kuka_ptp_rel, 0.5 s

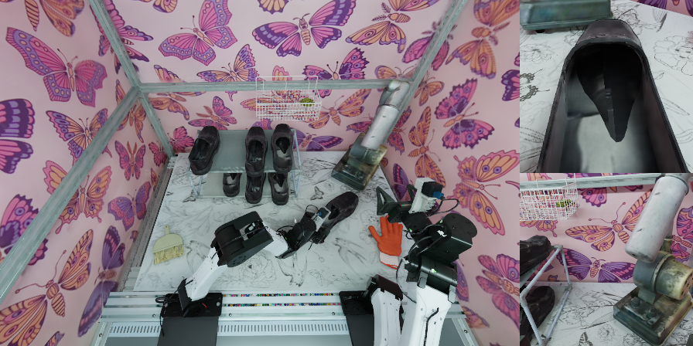R joints -30 25 41 -18 -35 0, 233 -326 351, 99 10 -4, 9 -99 -3, 92. L joints -63 128 63 45 -12 -4, 285 -187 57, 59 -73 -33, -78 -63 0, 69. Camera -127 65 868, 64 0 -77, -1 -100 -1

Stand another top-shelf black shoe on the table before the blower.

R: GRIP(92.4)
L: PTP_REL {A1 0.06, A2 -0.06, A3 -0.06, A4 0.03, A5 0.06, A6 -0.33}
L: GRIP(92.0)
